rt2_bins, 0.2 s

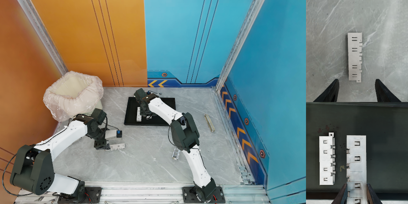R 449 -33 80, 42 -2 -91, 0 -100 2, 30. L 239 192 79, 3 -24 -97, -99 -13 0, 58. Camera -122 -57 871, 64 0 -77, 0 -100 0

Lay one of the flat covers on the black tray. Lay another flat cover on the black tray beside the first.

0 128 128 128 128 128 128 188 128 128 126 128 128 128 93
